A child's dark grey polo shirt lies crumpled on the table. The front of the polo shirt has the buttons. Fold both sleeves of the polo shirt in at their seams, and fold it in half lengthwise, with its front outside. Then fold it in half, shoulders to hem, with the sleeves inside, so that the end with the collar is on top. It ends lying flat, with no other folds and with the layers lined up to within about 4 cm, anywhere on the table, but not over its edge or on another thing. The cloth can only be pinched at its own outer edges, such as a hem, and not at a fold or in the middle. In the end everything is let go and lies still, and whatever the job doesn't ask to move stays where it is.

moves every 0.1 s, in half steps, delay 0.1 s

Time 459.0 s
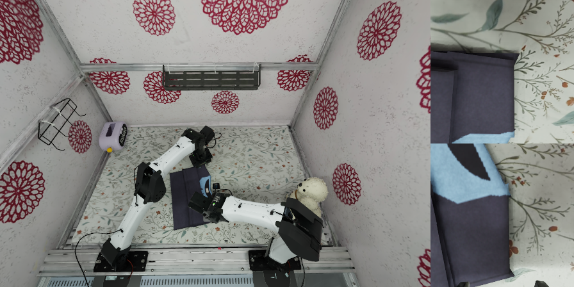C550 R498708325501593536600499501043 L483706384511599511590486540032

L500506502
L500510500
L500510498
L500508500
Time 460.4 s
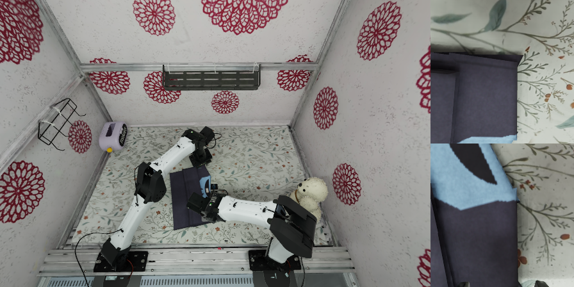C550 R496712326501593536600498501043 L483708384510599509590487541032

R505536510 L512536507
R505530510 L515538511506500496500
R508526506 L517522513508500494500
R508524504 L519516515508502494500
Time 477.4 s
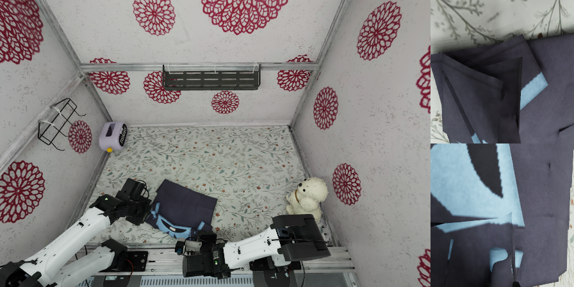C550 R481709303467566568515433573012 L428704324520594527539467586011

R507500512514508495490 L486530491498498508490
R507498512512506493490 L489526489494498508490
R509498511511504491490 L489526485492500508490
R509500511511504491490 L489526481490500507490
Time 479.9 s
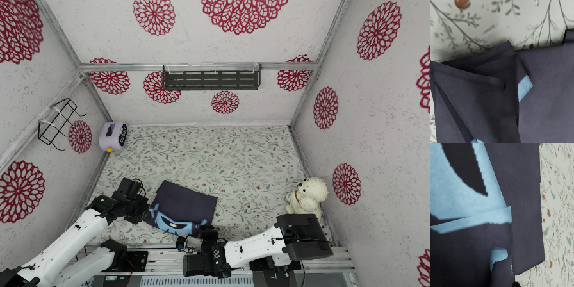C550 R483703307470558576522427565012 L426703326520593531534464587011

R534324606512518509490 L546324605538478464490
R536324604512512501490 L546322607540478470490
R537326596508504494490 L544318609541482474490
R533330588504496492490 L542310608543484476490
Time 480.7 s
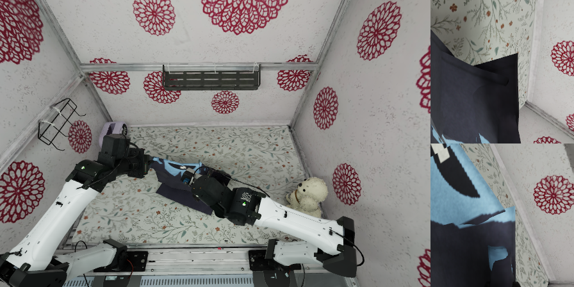C550 R493645341479544587540422549012 L437647357533567567506428569011

R505376520519496485490 L510348533533490488490
R513382523521502487490 L507362526529492488490
R519392525521504489490 L507380526527492489490
R523398527520506493490 L506390528525492491490
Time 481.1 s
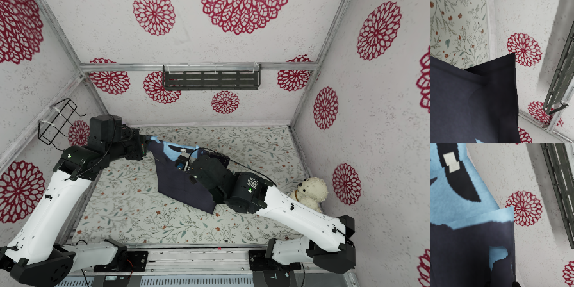C550 R492626344479538590533416543012 L439625363533554577500418557011

R523410527518506495490 L507402526523494491490
R519418523516506497490 L507408524521494491490
R515426521514504499490 L505416520521496491490
R515430517514504501490 L505420516518496493490
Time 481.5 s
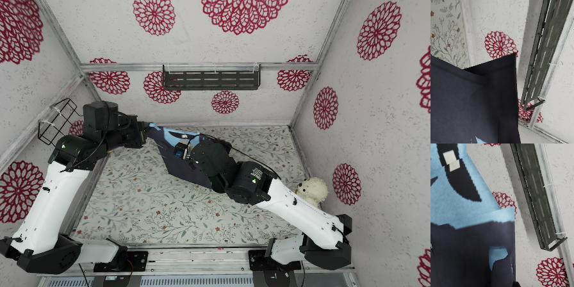C550 R493614348483531594530411535012 L441614367532548582497414551011

R515436517512504501490 L505426514516496493490
R515438515512504503490 L505428514516496493490
R515442517510502505490 L505436514514498493490
R515448515508502504490 L503442514514498493490
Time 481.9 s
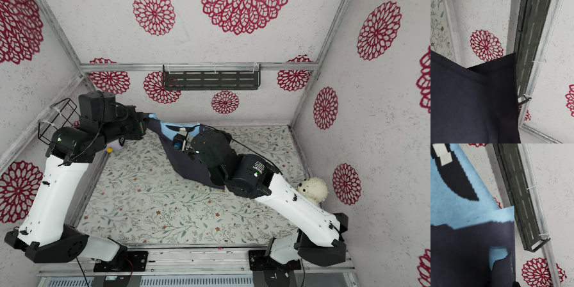C550 R494606351485527595528409530012 L441606370531544584495412547011

R513456513508502504490 L503450512512498495490
R510464509506500506490 L503456510512498495490
R508474504504498506490 L502462506512498495490
R508476504504498508490 L502466504510498495490
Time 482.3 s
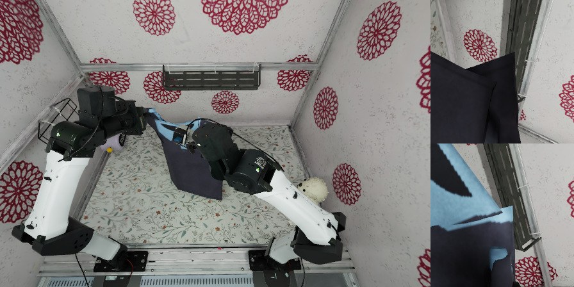C550 R495603352487525596527408528012 L442603371531542585494411546011

R506476502503498510490 L502466502510500495490
R504476500503498510490 L502466502512500493490
R504476500503498510490 L502468502512500493490
R504478500503498510490 L502468502512500493490
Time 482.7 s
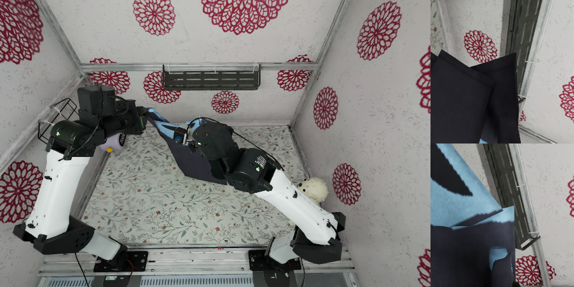C550 R495602353487525596526408528012 L442602371531543585494412546011

R502482500503498510490 L502468502512500495490
R500486500504498508490 L502472500510500495490
R500486498504498508490 L500476498508500496490
R502488498502498506490 L500480498506500496490
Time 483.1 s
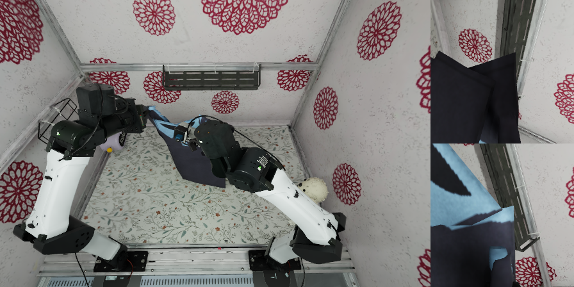C550 R495601353486525596528408528012 L442601372531540586493410544011

R504490498 L498486496
R504492496 L498492496
R504494496 L500498498
R504498498 L500500498
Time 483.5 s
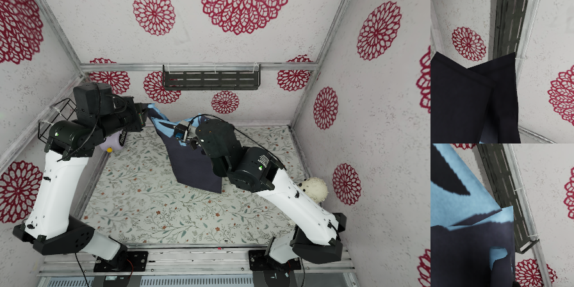C550 R495600353485524596529408527012 L442599372532537587492410542011

hold
hold
hold
hold
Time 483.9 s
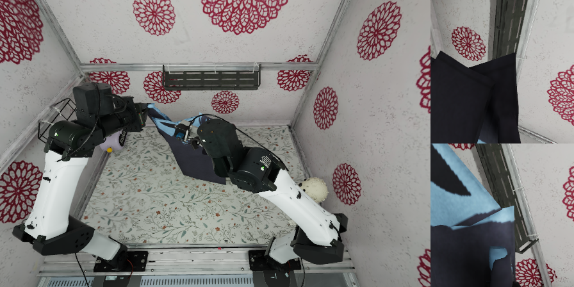C550 R496600353485523596530409527012 L442598372532537587491409542011

hold
hold
hold
hold
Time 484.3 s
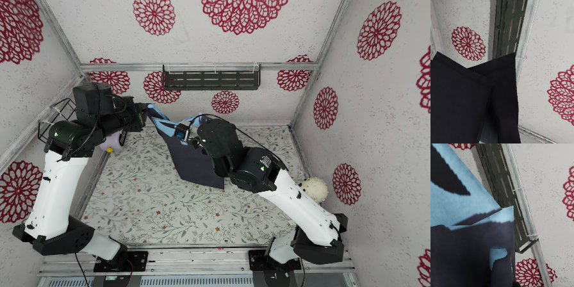C550 R496600353485523596530409527012 L442598372532537587491409542011

hold
hold
hold
hold
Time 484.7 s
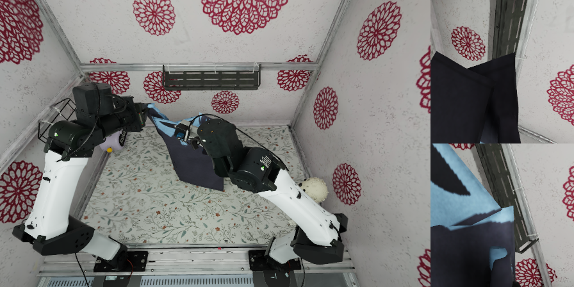C550 R496600353485523596530409527012 L442598372532537587491409541011

hold
hold
hold
hold
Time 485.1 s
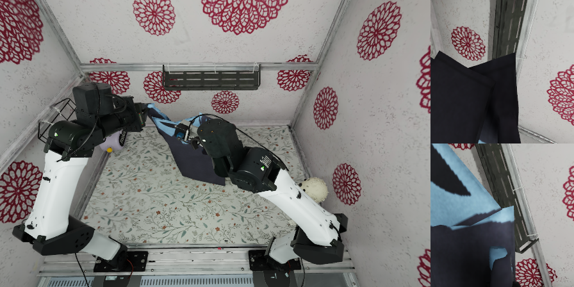C550 R496600353485523596530409527012 L442598372532537587491409541011

hold
hold
hold
hold
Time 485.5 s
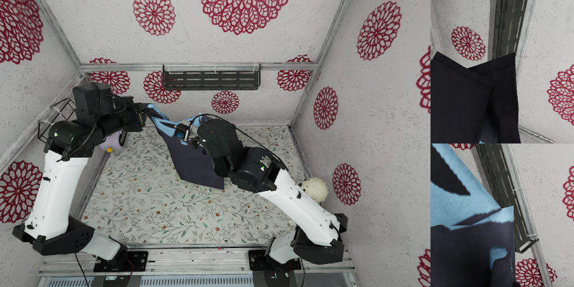C550 R496600353485523596530409527012 L442598372532537587491409542011

hold
hold
hold
hold
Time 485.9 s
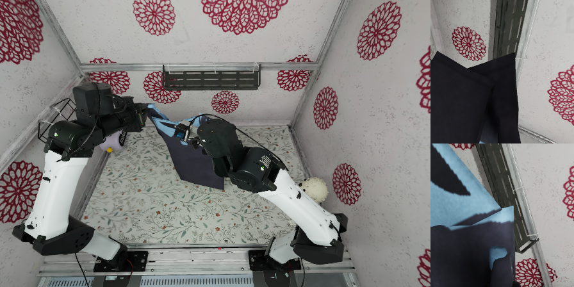C550 R496600353485524596530409527012 L442598372532537587492410542011

hold
hold
hold
hold
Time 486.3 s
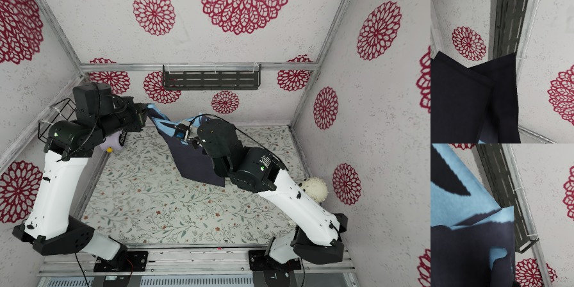C550 R496600353485524596530409527012 L442598372532537587492410542011

hold
hold
hold
hold
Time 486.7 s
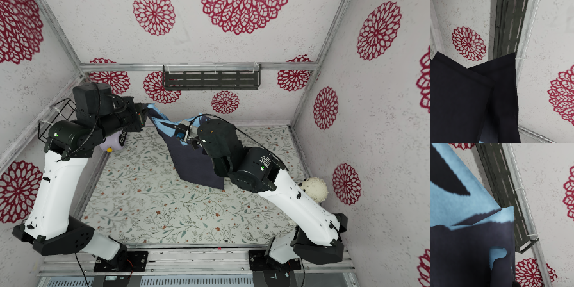C550 R496600353485524596530409527012 L442598372532537587492410542011

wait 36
R503498510506502498508 L503498510506498498508
R507496522512504497500 L507496522510498497500
R524490567525506491500 L522494571524494493500
R542474604536508492500 L536486614535490488500
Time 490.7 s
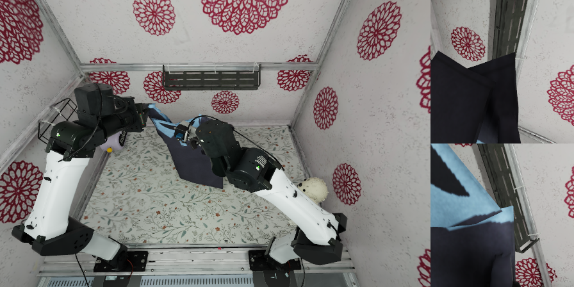C550 R496603356487523596528407526012 L443599373532536588491409540011

R561458660546508493500 L556480677545488486500
R562446694554502493500 L574476724551488483500
R548452695552496493500 L576490732549488485500
R528476686547490489500 L567496712547490485500
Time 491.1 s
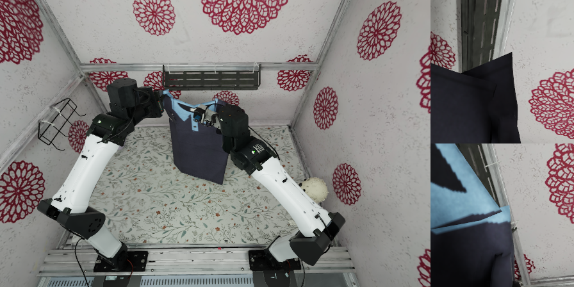C550 R511604384500508600525403508012 L452602400529521594485405526011

R505524632530484492500 L542520642535494490500
R491556584518482497500 L523538589524498493500
R477602511498480508500 L495588518500502502500
R468632466483478515500 L481636479481508509500
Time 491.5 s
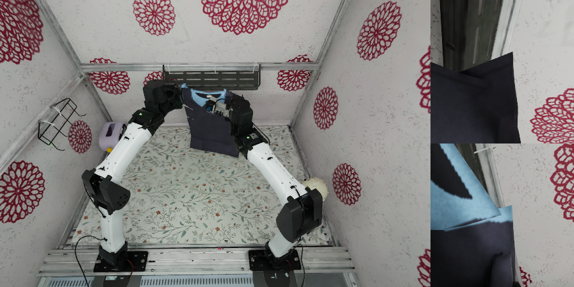C550 R517613406500501600520402501012 L461611422528512595481403517011

R453652399461478524500 L459664410457514518500
R438638344448476531500 L444644357447520517500
R427614304434476540500 L436618314435526519500
R429616288422478542500 L433616294425528522500
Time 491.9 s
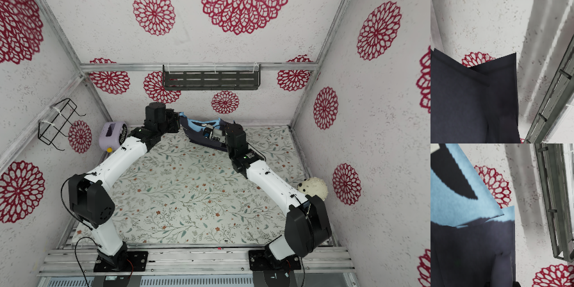C550 R510645391488525596526407527012 L455643409529540587492410543011

R441642299408480539500 L437642298412530527500
R448674307398480533500 L443682301400532533500
R457686323397482524500 L448704313396532534500
R461680330401480523500 L450706317396532532500
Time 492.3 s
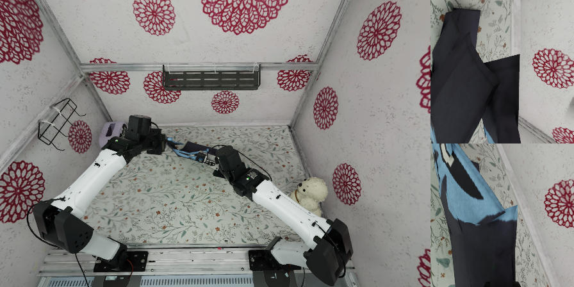C550 R498662361468555577536432563012 L445657382531570564507431572011

R461654338417480520500 L449680323412530529500
R459632342429478516500 L449654327429530524500
R454604349451480511500 L451628333451528519500
R456584357468484504500 L452604343471524514500
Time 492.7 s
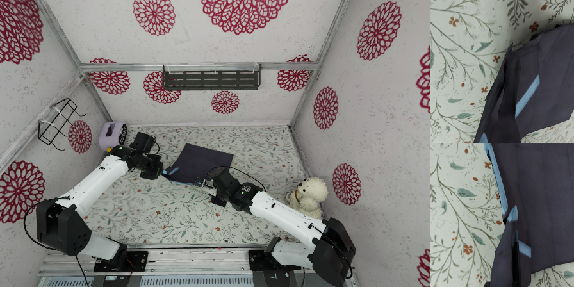C550 R493688337458578546532465588012 L437685358524593527526467591011

R461568378496490496500 L459582366500516506500
R465556400519498491500 L466572386520510499500
R476548429547508485500 L475566413536506496500
R483544451567516482500 L479560435542504494500
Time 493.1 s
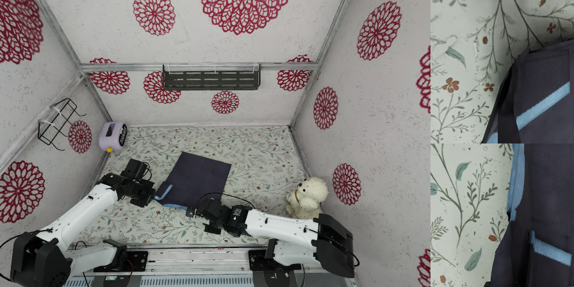C550 R486701314456582537519468593012 L430698335524594525533468589011

R489540473577520480500 L482556457528504502500
R497530488581522482500 L482552467514502509500
R502512504573522490500 L485544477499502514500
R504500508562518495500 L485546475491500518500
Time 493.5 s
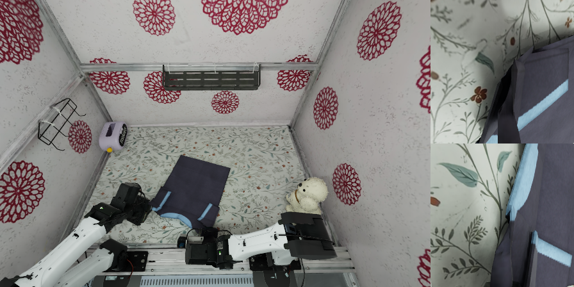C550 R483711305466574559512442580012 L428704328526588540535452581011

R501482514544514502500 L485534481489498513500
R497472514530510506500 L487528483489496509500
R497470512518508505500 L485526485492496508500
R498478508514504501500 L487524485492498506500
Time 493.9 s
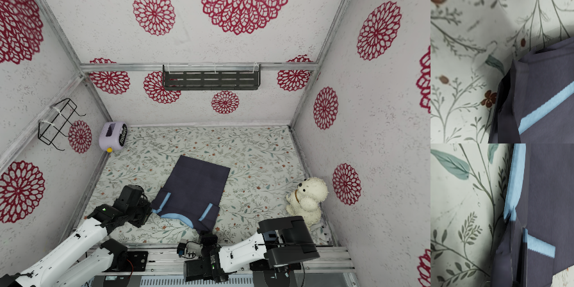C550 R483713305472559575515425564012 L428706326523589540539454580011

R500484506510502499500 L487524485492498506500
R502488504510502497500 L489524485492498506500
R502492502508502496500 L491520485492498506500
R504496500504500496500 L493512490494498504500
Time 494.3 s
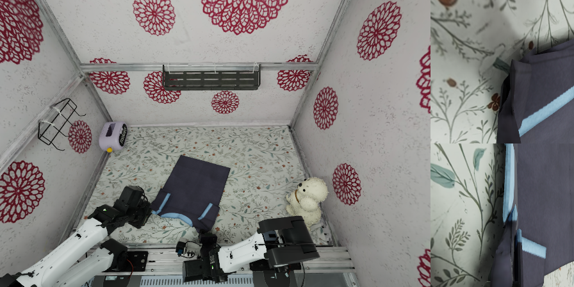C550 R482711306472556578517423561012 L427708326522590538539456581011

R506498502 L494508494
R506500502 L496506494
L498506494
L498502496
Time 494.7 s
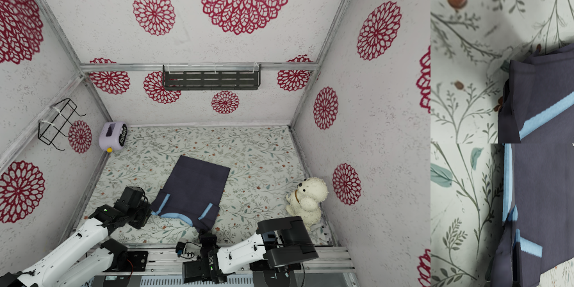C550 R483711306473555579516422560012 L427709325521590537539457582011

hold
hold
hold
hold
